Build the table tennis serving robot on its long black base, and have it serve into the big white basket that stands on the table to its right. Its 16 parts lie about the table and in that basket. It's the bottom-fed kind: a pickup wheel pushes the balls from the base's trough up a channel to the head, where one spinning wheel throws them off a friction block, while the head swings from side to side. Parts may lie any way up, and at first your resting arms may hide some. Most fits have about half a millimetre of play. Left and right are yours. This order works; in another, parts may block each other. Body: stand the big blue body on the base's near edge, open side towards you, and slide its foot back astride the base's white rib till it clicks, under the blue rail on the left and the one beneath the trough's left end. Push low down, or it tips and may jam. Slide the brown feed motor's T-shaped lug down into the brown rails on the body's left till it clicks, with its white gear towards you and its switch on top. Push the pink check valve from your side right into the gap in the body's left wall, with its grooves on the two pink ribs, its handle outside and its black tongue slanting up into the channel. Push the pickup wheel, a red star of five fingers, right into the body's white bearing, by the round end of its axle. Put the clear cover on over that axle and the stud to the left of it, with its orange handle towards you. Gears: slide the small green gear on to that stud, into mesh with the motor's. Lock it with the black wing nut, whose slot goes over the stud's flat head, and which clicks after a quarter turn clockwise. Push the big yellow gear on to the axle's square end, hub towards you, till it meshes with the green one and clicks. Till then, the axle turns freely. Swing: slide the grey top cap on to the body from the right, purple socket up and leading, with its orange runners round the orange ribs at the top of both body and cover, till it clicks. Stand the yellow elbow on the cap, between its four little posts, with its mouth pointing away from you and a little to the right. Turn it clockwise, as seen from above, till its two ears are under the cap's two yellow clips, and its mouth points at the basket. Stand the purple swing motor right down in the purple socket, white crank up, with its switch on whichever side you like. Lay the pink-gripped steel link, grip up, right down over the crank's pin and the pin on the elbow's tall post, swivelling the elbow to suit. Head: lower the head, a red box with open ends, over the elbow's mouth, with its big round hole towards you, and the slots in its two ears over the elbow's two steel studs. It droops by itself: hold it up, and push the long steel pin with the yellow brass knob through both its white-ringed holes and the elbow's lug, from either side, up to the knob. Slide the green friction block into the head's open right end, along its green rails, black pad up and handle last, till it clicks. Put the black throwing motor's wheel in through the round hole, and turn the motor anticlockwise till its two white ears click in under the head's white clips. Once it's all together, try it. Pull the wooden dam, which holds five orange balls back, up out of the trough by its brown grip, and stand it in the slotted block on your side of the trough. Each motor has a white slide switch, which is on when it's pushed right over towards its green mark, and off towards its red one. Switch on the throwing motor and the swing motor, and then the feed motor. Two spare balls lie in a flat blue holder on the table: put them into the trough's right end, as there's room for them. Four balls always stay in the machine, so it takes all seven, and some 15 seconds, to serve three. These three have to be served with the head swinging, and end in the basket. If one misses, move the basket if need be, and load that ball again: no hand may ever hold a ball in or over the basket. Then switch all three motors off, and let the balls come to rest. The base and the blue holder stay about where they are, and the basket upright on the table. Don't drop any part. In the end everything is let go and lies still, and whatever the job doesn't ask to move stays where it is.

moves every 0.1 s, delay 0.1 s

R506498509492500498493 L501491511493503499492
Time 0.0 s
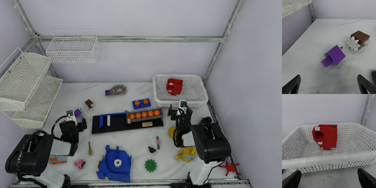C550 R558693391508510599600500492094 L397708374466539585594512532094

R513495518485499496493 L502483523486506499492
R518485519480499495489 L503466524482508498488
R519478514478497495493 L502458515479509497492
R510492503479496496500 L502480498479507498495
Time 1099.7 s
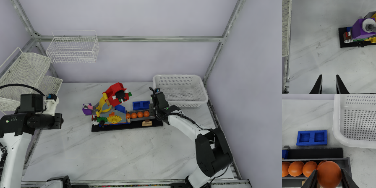C550 R520691386489570570599502513039 L406661341498587550600501502021

R500505500
R500505500
R500505500
R500505500
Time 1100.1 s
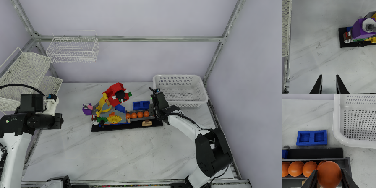C550 R520691386490570570599502513039 L406661341498587550600501502021

R500505500
R500505500
R500505500
R500504500
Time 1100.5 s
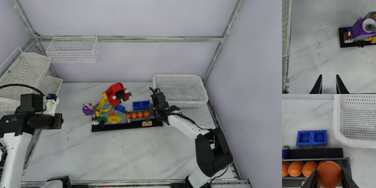C550 R520691386490570570599502513039 L406661341498587550600501502021

R500504501
R500503500
R500502500
hold
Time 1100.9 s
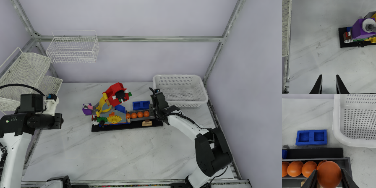C550 R520691386490571570599502512039 L406661341498587550600501502021

hold
hold
hold
hold
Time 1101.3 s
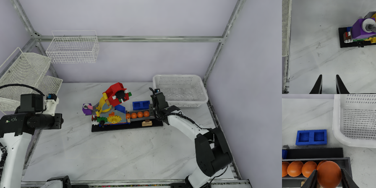C550 R520691386490571570599502512039 L406661341498587550600501502021

L502500503498495494507
L504499505496490489507
L506499508495485485512
L508498508494482482508
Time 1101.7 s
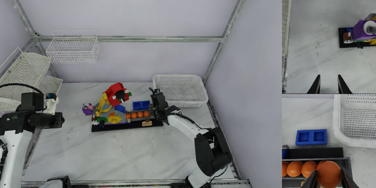C550 R520692386490571570599502512039 L406661342499588548600497507029

L509498506494481481511
L509498505493480481508
L510499505493480481512
L510499505492480481508
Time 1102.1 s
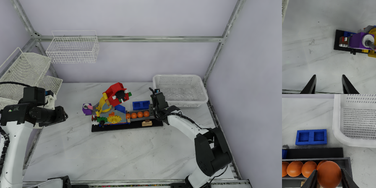C550 R520692386490571570599502512039 L408661346506590544594480528045

L510500505491480481511
L510500504491479481508
L510501504490479481511
L510501503490479482508
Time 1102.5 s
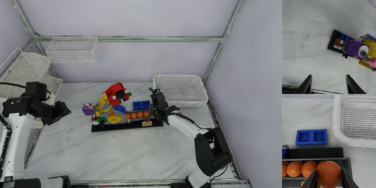C550 R520692386490571570599502512039 L410661349512591539582468548059

L510501504489479482511
L510501503489479482508
L510501503488479483511
L510502503488479483508
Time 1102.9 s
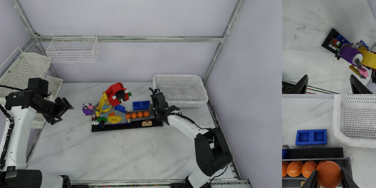C550 R520692386490571570599502512039 L411661353519592535565462566073

L510502503487479483512
L510503502486479483508
L510502502486478484510
L510503501486478484506
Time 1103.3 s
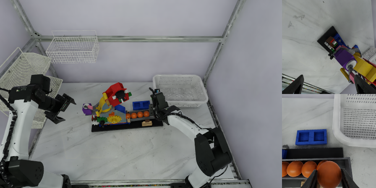C550 R520692386490571570599502512039 L413662356525592530545461581087

L510503501485478484500
L510503501484479484500
L510503501484479484500
L510504500483479485500
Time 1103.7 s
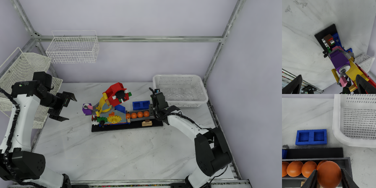C550 R520692386490571570599502512039 L414662358530591527525465590089

L510504499483478485500
L510504500482478485500
L511507499484481487500
L511508498486486489500
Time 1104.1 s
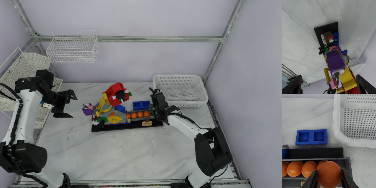C550 R520692386490571570599502512039 L416663361537590523500476597089

L510509496489489491500
L509509496490491493500
L509511497490492493500
L510512498490493493500
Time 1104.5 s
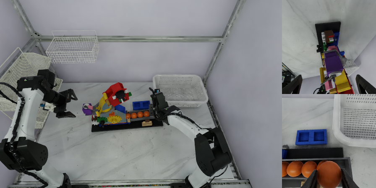C550 R520692386490571570599502512039 L417664362539590522489481598089

L509512497491495494500
L508510496492497495500
L507508494493498496500
L506507494494499496500
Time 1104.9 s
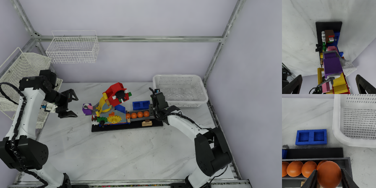C550 R520692386490571570599502512039 L417666363540589521484484597089

L506507494494500496500
L506507493494500497500
L506507493494500497500
L506507493494500497500
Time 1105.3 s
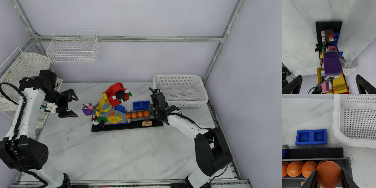C550 R520692386490571570599502512039 L418666363540589521484484597089

L506507493494500497500
L505507493494500497500
L505507493494500497500
L505507493494500497500
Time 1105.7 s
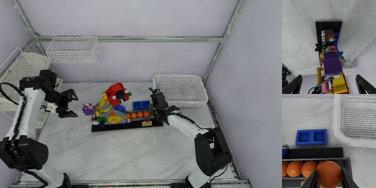C550 R520692386490571570599502512039 L418666363540589521484484597089

L506507493494500497500
L506507493494500497500
L505507493494500497500
L504506494495500497500
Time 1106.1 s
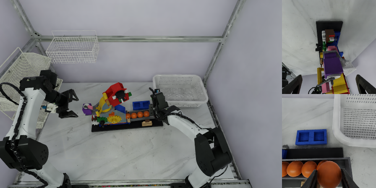C550 R520692386490571570599502512039 L418666363540589521483485597089

L504506494495500498500
L504506494495500498500
L504505494495500498500
L504505494495500498500
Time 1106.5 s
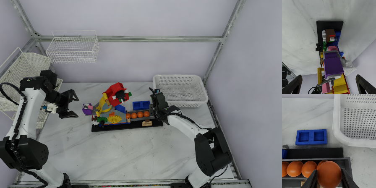C550 R520692386490571570599502512039 L418666363541589521483485597089

L504505494495501498500
L504505494495501498500
L504505494495501498500
L504504494495501498500
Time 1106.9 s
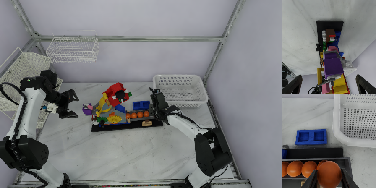C550 R520692386490571570599502512039 L418666363541589520483485597089

L504504494496500498500
L503503495496500498500
L503502495497500498500
L503502495497500498500
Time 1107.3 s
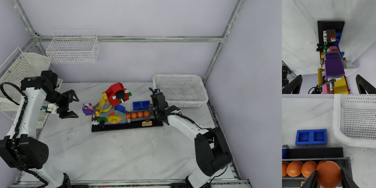C550 R520692386490571570599502512039 L418667362541589519483487598089

L503502495497500498500
L503502495497500499500
L502502495497500499500
L502502495
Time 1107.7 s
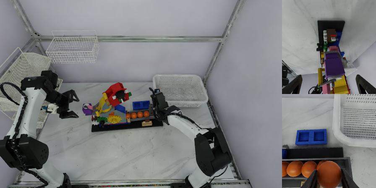C550 R520692386490571570599502512039 L419667362542589519483487598089

L502502496
L502502496
L502502496
L502502496
